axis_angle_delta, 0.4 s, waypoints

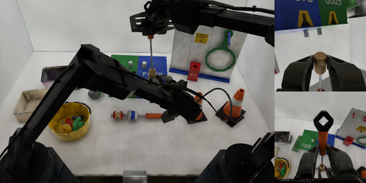R 398 -45 345, 74 11 -66, 15 -99 0, 20. L 326 -58 194, 86 48 -16, -46 87 15, 23. Camera -257 -6 697, 72 1 -70, 1 -100 0

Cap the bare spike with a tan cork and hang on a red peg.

right position: -0.4 -0.1 -0.9; rotation: -0.54 0.42 0.73 0.3; gripper: 0.0
left position: 0.1 0.1 0.1; rotation: -0.68 0.04 0.73 0.2; gripper: 0.0
